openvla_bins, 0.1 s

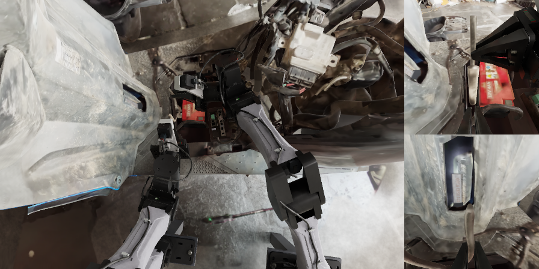R -79 -121 720, -95 1 31, 3 -99 10, 9. L -86 -20 714, 0 -84 54, 100 -3 -6, 5. Camera 785, -6 -16 -98

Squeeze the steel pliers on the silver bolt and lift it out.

128 128 128 128 128 128 0 128 125 127 129 128 127 16
